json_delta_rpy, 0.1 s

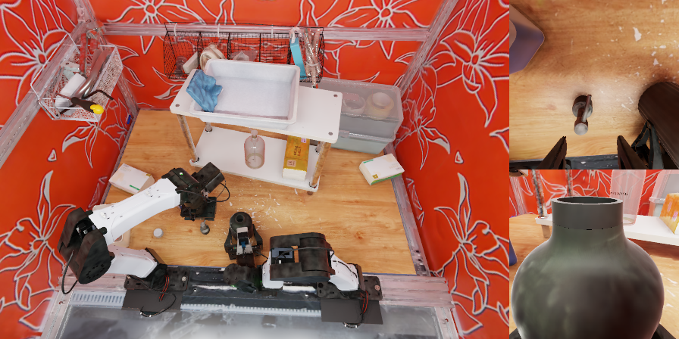R 158 40 50, 98 18 -7, 18 -98 1, 75. L 180 162 103, 10 -4 -99, 0 -100 4, 44. Camera -173 -21 932, 55 3 -84, 5 -100 0

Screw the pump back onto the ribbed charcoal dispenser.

{"right": {"grip": 0.36}, "left": {"position": {"x": -0.6, "y": -0.3, "z": -0.1}}}
